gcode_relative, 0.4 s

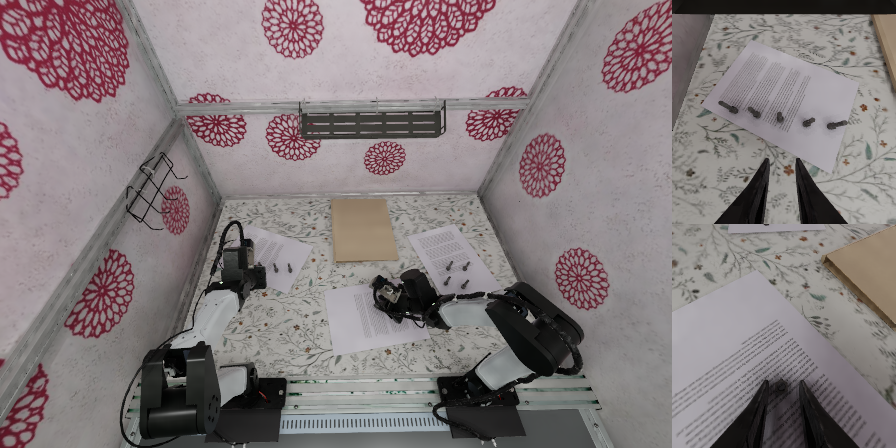R 252 -72 19, 36 61 -70, 86 -50 1, 32. L 319 323 100, 65 3 -76, 6 -100 1, 28. Camera -125 61 880, 63 0 -77, -1 -100 -1

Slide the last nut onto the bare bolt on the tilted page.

T1 G91 G1 X0.2 Y0.3 Z0.4 A-0.1 B-0.1 C-0.1 S32.7
T2 G91 G1 X0.0 Y0.0 Z0.0 A0.0 B0.0 C0.0 S27.7
